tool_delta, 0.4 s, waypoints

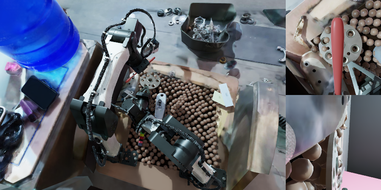R -53 734 282, 19 33 92, 7 -94 33, 17. L -62 590 333, 18 97 14, 63 -1 -77, 10. Camera 776, -9 94 32, 100 10 0

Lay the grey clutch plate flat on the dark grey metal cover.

R500506500497495499501 L500500500500500500490
